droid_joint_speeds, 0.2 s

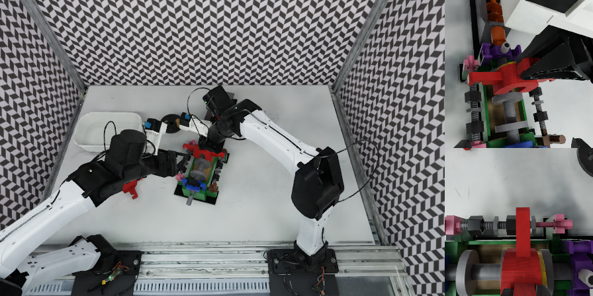R joints 37 107 96 -52 -18 -34, 330 13 169, 14 51 -85, 97 -26 1, 14. L joints -39 60 51 -27 4 -26, 256 88 224, 58 -57 -58, -40 -82 40, 68. Camera -119 -39 880, 52 -1 -85, -1 -100 1

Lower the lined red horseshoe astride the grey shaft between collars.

[0.02, 0.25, 0.44, -0.42, 0.08, -0.01, 1.00, 0.00, 0.00, 0.00, 0.00, 0.00, 0.00, 0.35]
